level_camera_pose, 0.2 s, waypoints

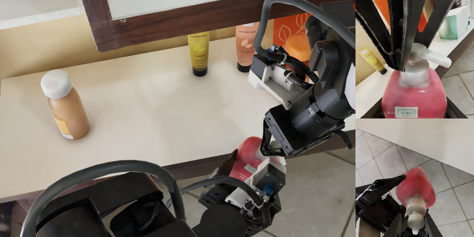R 101 598 354, -39 91 11, 80 28 53, 29. L 71 664 351, 42 17 89, 80 40 -45, 68. Camera 759, -6 82 56, 100 7 0
R525649339461591511580528553029 L518666338542517589580540455068

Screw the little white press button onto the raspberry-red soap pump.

R526649339461592512581527552028 L518666338542517589580540455028
